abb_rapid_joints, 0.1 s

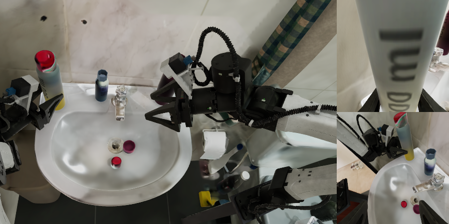R joints 37 80 52 -4 -27 8, 283 -4 196, 34 82 -46, 77 -53 -35, 73. L joints 5 130 47 78 61 3, 444 200 68, 55 -83 -4, -83 -55 1, 49. Camera 46 194 701, 36 -38 -85, -35 -90 26
T_ROB_R: MoveAbsJ [36.8,79.9,52.3,-3.8,-26.8,8.3], vmax, fine, tool0;
T_ROB_R: g_MoveTo 72.6;
T_ROB_L: MoveAbsJ [5.1,129.6,46.8,78.2,61.4,3.5], vmax, fine, tool0;
T_ROB_L: g_MoveTo 48.7;

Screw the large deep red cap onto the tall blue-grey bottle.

T_ROB_R: MoveAbsJ [34.0,76.5,45.4,15.8,-35.5,-7.4], vmax, fine, tool0;
T_ROB_R: g_MoveTo 73.2;
T_ROB_L: MoveAbsJ [4.9,130.9,47.5,79.8,59.8,2.8], vmax, fine, tool0;
T_ROB_L: g_MoveTo 7.4;
